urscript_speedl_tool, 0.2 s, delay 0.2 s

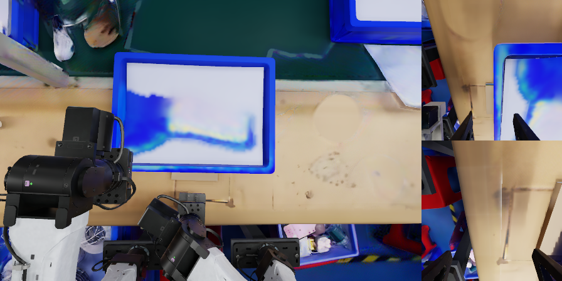R -26 646 -170, 0 100 -4, 3 4 100, 94. L -170 523 -44, 0 100 -5, 2 5 100, 47. Camera 723, 4 100 6, 100 -4 0

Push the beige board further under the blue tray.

speedl(in_tool([0.000, 0.000, 0.000, 0.00, 0.00, 0.00]), a=5) # right
rq_move(0) # right
speedl(in_tool([0.006, 0.003, -0.002, -0.02, 0.02, 0.01]), a=5) # left
rq_move(125) # left
